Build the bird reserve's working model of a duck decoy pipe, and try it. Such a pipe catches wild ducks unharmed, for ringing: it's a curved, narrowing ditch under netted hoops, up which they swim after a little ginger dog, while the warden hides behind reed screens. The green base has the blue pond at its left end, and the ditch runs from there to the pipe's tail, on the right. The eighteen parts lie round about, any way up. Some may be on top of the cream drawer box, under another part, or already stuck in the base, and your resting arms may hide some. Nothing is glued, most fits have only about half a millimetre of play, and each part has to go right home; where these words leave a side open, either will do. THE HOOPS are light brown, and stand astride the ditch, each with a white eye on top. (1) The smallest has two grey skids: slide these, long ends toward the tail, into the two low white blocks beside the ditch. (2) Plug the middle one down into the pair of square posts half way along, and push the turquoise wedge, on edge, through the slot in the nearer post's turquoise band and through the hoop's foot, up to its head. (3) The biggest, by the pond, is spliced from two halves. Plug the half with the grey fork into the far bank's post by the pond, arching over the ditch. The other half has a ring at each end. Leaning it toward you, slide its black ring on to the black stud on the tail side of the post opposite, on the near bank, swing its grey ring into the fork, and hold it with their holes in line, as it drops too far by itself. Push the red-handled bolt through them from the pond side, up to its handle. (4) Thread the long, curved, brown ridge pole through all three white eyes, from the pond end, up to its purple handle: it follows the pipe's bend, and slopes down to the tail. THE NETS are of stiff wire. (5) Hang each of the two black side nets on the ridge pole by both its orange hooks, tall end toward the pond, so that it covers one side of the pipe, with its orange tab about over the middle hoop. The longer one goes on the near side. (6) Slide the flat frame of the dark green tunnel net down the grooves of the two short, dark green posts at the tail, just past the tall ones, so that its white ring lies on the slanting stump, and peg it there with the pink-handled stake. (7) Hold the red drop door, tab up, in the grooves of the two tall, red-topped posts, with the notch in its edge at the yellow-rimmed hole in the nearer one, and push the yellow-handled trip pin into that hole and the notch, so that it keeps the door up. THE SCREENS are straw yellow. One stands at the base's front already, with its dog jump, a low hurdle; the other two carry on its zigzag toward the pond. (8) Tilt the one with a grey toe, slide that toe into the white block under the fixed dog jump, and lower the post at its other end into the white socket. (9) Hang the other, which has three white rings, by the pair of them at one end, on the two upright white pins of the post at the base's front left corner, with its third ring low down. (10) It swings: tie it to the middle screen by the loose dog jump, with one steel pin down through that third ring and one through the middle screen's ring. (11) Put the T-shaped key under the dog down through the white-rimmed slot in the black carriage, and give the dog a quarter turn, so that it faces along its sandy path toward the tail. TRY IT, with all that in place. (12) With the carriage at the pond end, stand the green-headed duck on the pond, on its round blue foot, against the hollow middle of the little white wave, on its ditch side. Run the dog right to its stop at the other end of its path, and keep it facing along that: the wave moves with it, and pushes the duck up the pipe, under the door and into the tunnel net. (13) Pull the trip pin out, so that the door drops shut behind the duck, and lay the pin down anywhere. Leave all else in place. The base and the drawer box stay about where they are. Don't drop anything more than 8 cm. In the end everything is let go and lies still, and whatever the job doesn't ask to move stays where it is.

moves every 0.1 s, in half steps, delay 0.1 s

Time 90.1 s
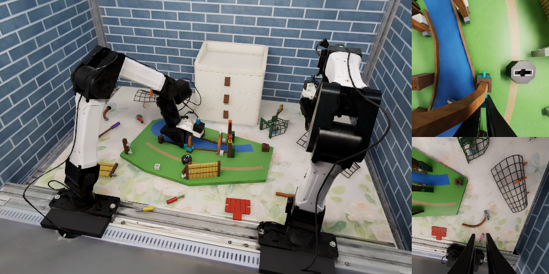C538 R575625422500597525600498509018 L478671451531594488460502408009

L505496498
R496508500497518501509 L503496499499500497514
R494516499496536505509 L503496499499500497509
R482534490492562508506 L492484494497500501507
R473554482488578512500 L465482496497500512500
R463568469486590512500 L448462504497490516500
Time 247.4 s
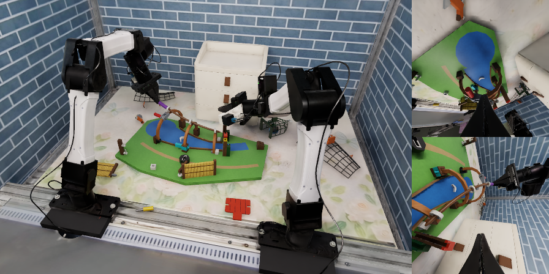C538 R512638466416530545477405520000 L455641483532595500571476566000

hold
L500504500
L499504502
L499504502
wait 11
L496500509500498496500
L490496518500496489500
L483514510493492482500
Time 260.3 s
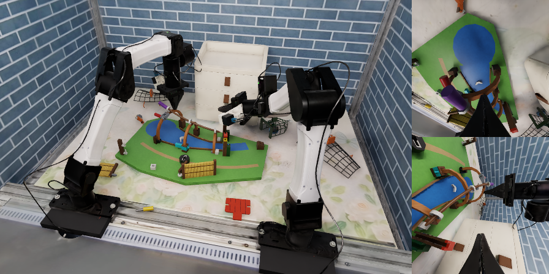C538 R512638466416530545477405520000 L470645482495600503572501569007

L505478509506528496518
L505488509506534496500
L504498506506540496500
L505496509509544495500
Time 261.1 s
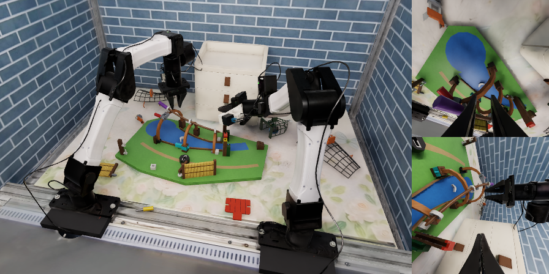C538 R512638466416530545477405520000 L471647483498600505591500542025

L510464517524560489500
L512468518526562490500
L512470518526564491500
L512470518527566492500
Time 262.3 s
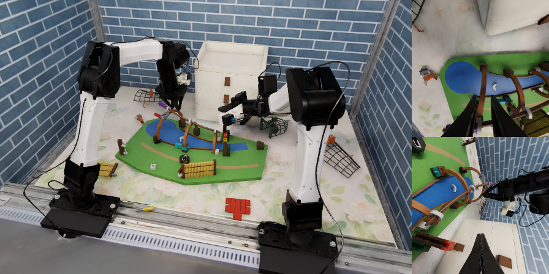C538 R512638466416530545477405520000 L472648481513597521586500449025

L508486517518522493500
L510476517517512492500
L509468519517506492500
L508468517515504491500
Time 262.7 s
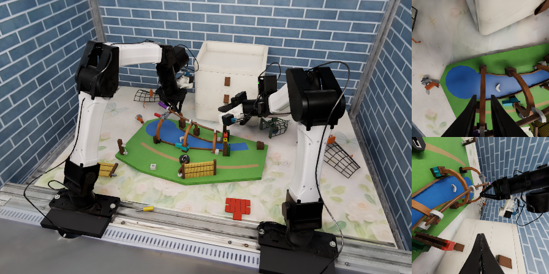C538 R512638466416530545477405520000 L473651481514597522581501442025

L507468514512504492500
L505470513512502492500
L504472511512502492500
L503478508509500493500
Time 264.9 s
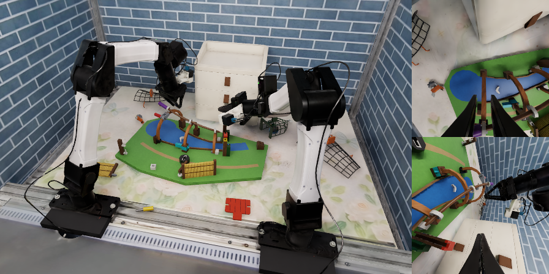C538 R512638466416530545477405520000 L474646483518594528581502441025

hold
L504510506
L510520513503500497500
L510518513
L510518513
L512514514504500495500
L512514514504500495500
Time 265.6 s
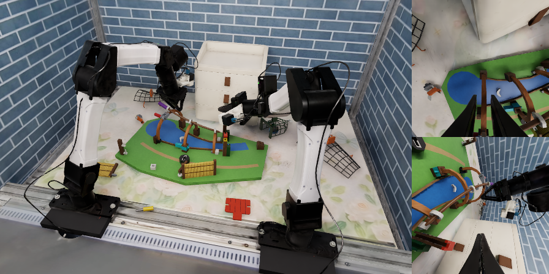C538 R512638466416530545477405520000 L474650484519594528581502441025

L509512510
L507512509
L506510507
L504512506501498498500
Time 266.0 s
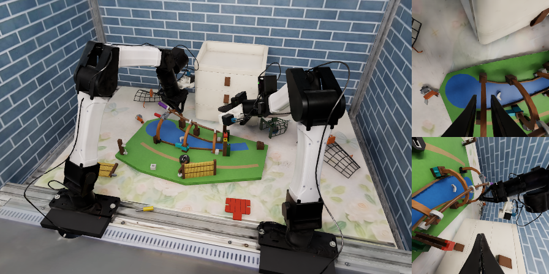C538 R512638466416530545477405520000 L475653485519594528581501441025

L504516506
L504510506
L502506505
L502500505
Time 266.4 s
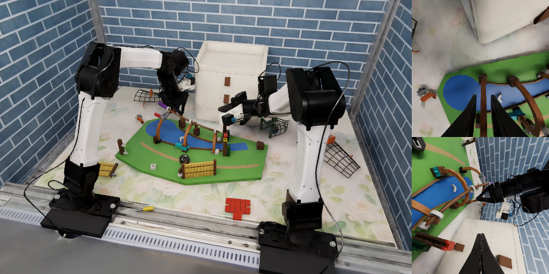C538 R512638466416530545477405520000 L475655485519594528581501441025

L503498503
L503498503
L503498503
hold
hold
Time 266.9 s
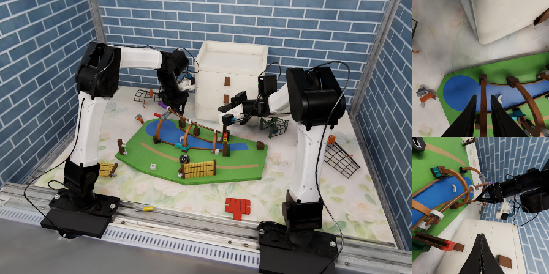C538 R512638466416530545477405520000 L475655485519594528581501441025

hold
hold
L500500500499500502475
L500500500499500502475
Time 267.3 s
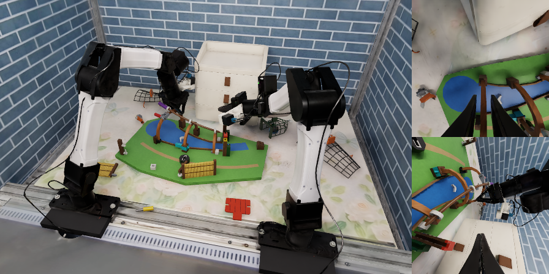C538 R512638466416530545477405520000 L475655486519594528581501442010

L500498500499502502490
L499498502499502502492
L499500502499500502492
L500498500500502500492
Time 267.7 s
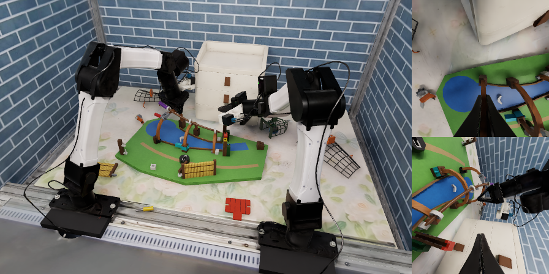C538 R512638466416530545477405520000 L475655486519594528581501442008

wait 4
L500500500
L500504500
L502506501
L501508503
L501508503
L501508503
L501508503
L501508503
L502506501
L502506501
L502506501
L502506501
L502506501
L502506501
R502514490485498500538 L502506501500500500514
R505530478469496502538 L502506501500500500512
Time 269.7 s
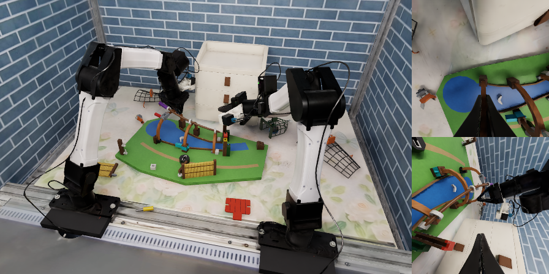C538 R512638466416530544477405520007 L475655486519594528581501441009

R512526472456496501525 L496492494497500501510
R517516475454496502500 L487472484496500505500
R523502471448496504500 L481446474496500505500
R523498462446494505500 L478428471496500505500
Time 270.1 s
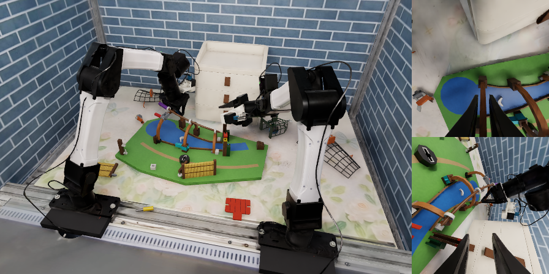C538 R515640463416538538476411538038 L475657485519595526581500441020

R527500448438494508500 L464406478494488504523
R527502438432492512500 L449388482492478503523
R529512428421494516500 L424402509490458502513
R529520423412496521500 L406426536488442502500
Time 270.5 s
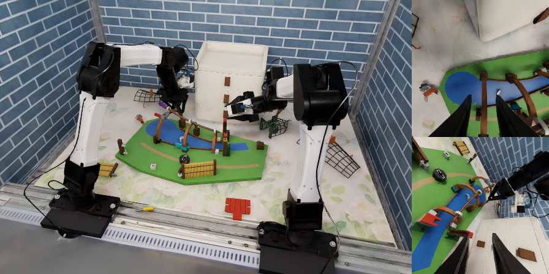C538 R521637459415545527479423560038 L472649486517596524584499446042

R529524419406500527500 L388464552485430504500
R527518418403502532500 L379504557480426506500
R527512429405508537500 L375538546473424508500
R525510441408512541500 L376546540473424508500
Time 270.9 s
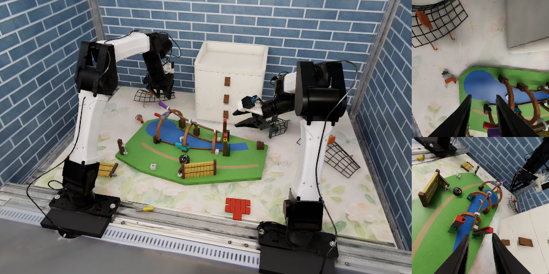C538 R526641451411545513486448584038 L457646497511596524596496474042

R511532464417516540500 L377540536479426508500
R498550484424520539500 L381536538484428506500
R472544488443514532500 L395542531488440508500
R455532483457508525500 L407552527491450507500
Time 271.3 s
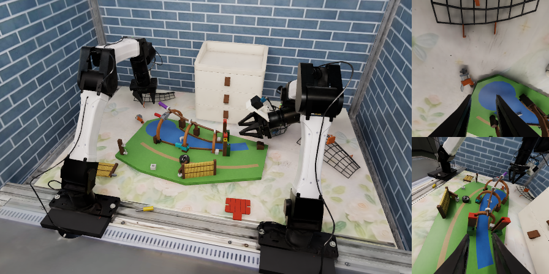C538 R529649447406533507501483599038 L437659507502599515599496514042

R454512480473504517500 L438548508490468509500
R455502478481500514500 L462536497492480508500
R472492484486500512500 L482514492497490507500
R486482492493502510500 L487500490497494507500
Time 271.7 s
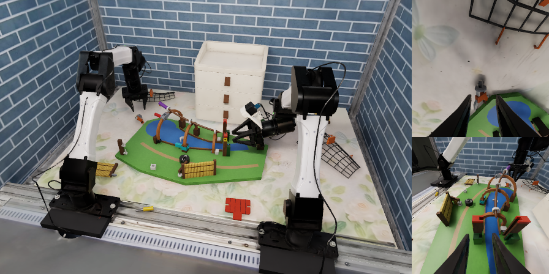C538 R523653444405531504502493600038 L429668509500600510596498527042

R492478494496502509500 L491490492499496506500
R492480492494502508500 L490484493499496506500
R493480491494500508500 L491484492499496508500
R492480488494500508500 L491482490499496508500
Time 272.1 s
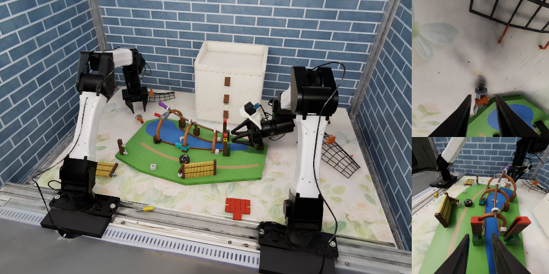C538 R523652445405530505503493600038 L429669509499599510596498527042

R494482489494500508500 L491482490498496506500
R495486491495500507500 L492484492
R496494494495500502500 L495484496
R498500495 L497484501
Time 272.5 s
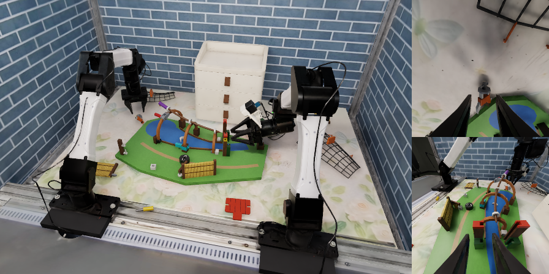C538 R522650444404527504503494600038 L427669507497600508596501529042

L500484504
L501486507
L502488505
L500490504
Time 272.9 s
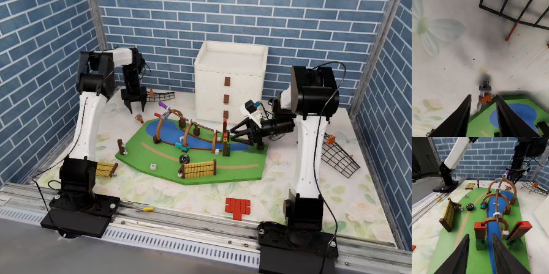C538 R522650444404527504503496600038 L427668508496600508596501529042

L501490503
L501492503
L501492503
L501496503
hold
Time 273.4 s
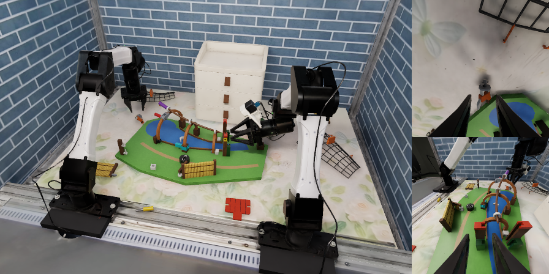C538 R522650444404527504503496600038 L427667508496599509596501529042

hold
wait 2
R495502502
R489504504
R485504504
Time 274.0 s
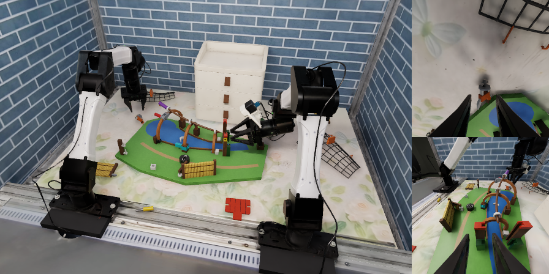C538 R522650443404527504503497600038 L427666508496599510596501529042

R482506505
R482506505504502502500
R483506508
R483506510
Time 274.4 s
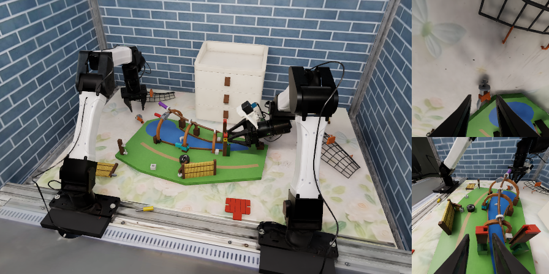C538 R519651442404527504503498600038 L427666508497599510596501529042

R483502514
R483502510
R482502505504500500500
R489500506504500500463
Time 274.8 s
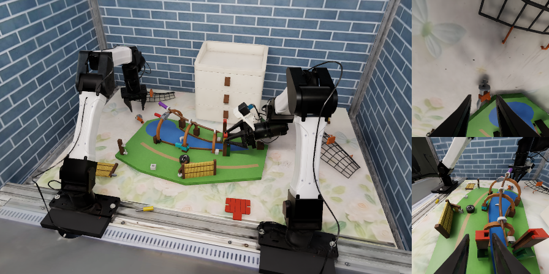C538 R516652443404527504503498600038 L427666508497599510596501529042

R494500508504500500463
R497500503499500502481
R497500503499500502481
R497500503499500502481
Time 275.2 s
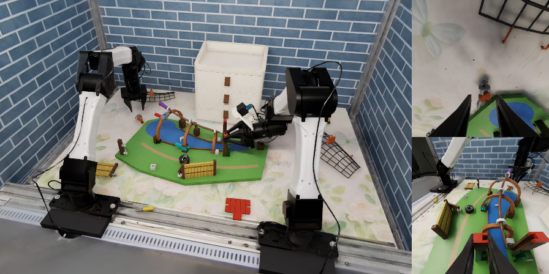C538 R516652443404527505504496600021 L427666508497599510596501529043

R497500503
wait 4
R504502502497502501490
R509506504496504498490
R515510505494506498490
R520512504493506497490
R521514502492508494490
R524518504492508494490
R527520503490510493490
R532520503490510493490
R534520502490510493490
R535520500490510493490
R538520499490510493490
R540520498491508492490
R542520499491508492490
R545520498491508492490
R545522498490508493490
R545520498490508493490
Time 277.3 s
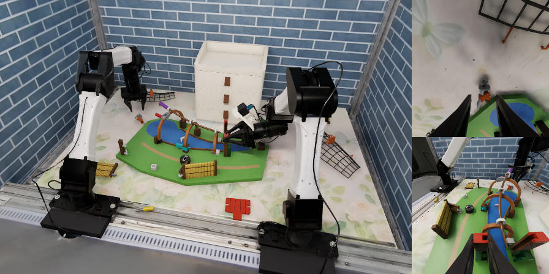C538 R517652443404528505503496600021 L427666508497599510596501529043

R500500500500500500490
R500500500
hold
R506502502
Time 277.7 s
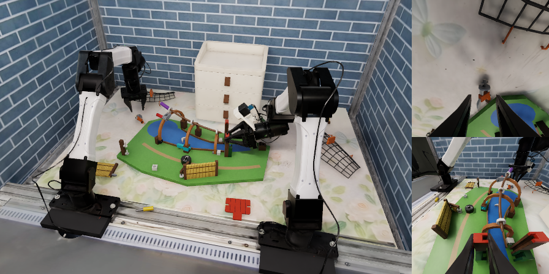C538 R517652443404528505504496600021 L427666508497599510596501529043

R512506503499504497490
R518510503497506497490
R522514505496508494490
R527518503492508492490
R533520504493510491490
R538524503491512490490
R540524502491510490490
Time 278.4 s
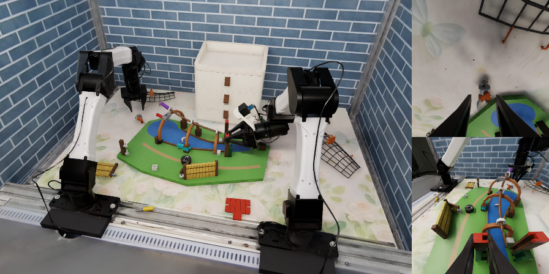C538 R517652443404528505504496600021 L427666508497599510596501529043

R543524501491510490490
R545524502491510490490
R546524500491510490490
R548522499491510490490
R550522500491510490490
R551524498491510490490
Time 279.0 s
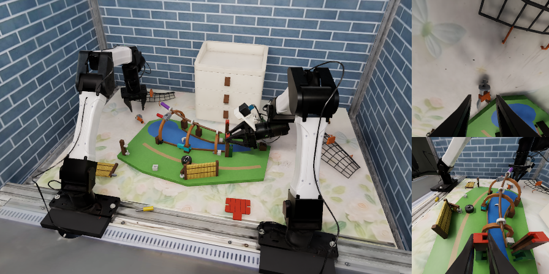C538 R518652442404528505504496600021 L427666508497599510596501529043

R552522501491510490490
R550522500491510490490
R550522500491508490490
R550522500491508490490
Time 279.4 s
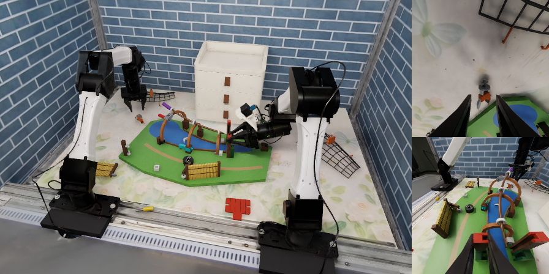C538 R520652442404529505504496600021 L427666508497599510596501529043

R552522501491508490490
R549522502493508491490
R549522502492508492490
R549522502492508492490
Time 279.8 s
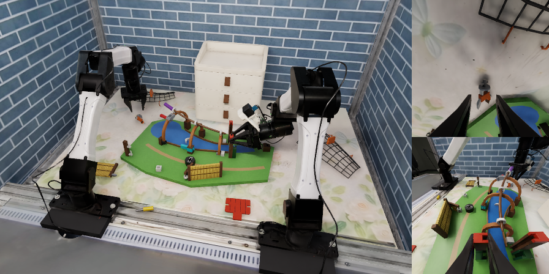C538 R521652441405530505504496600021 L427666508497599510596501529043

R549522502492508492490
R548522501492508492490
R547522503492508492490
R538518503493506495490
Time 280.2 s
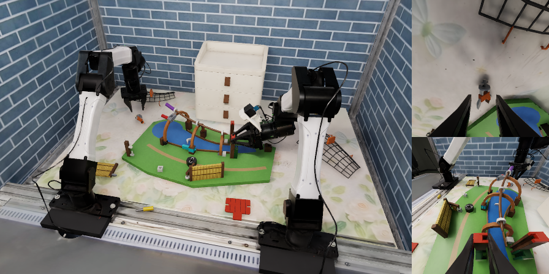C538 R523652441405530505504496600021 L427666508497599510596501529043

R529514504494504498490
R527514503496504498490
R521510502
R515508505497502501490
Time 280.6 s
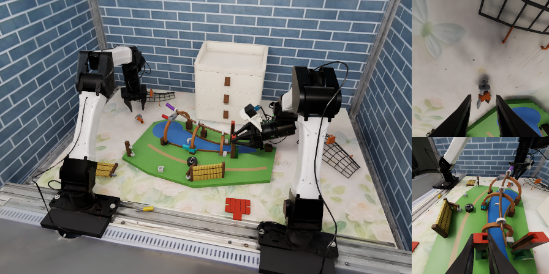C538 R523652441405531505504496600021 L427666508497599510596501529043

R514506504
R509504504498500504490
R503502503
R503500503499500506490
R503500503
R503500503
R503500503
R503500503
R503500503
R503500503
R503500503
R503500503
R503500503
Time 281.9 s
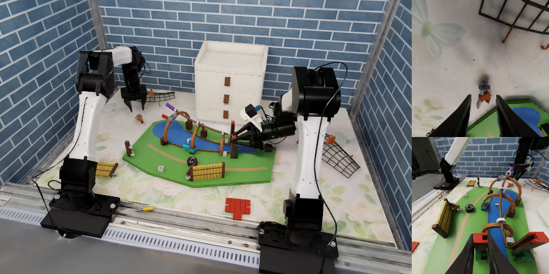C538 R523652441404529504503496600021 L427666508497599510596501529043

R503500503
R503500503
hold
hold
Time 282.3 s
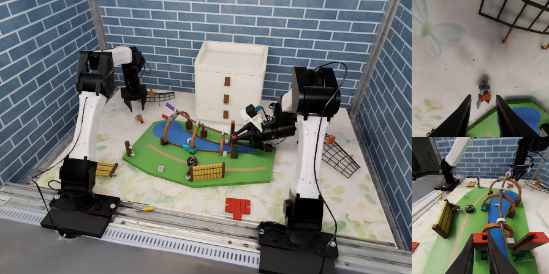C538 R523652441404528504503496600021 L427666508497599510596501529043

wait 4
L503512503502500501500
L508522508
L506524507
L506532502
L506534501
L505534498
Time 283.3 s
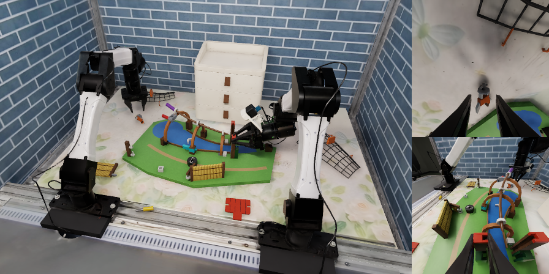C538 R523652441404528504503496600021 L427669509497599510596500529043

L505528498
L504530495
L505528493
L506532492497500501500
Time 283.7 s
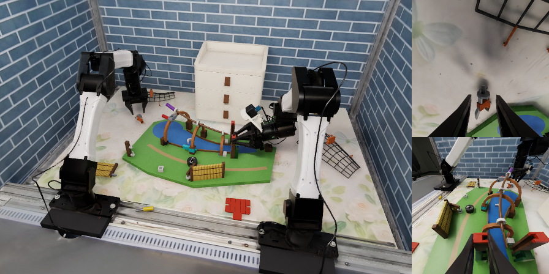C538 R523652441404528504503496600021 L427672509497599510596500529043

L506528492
L506520496
L505518493
L504512495
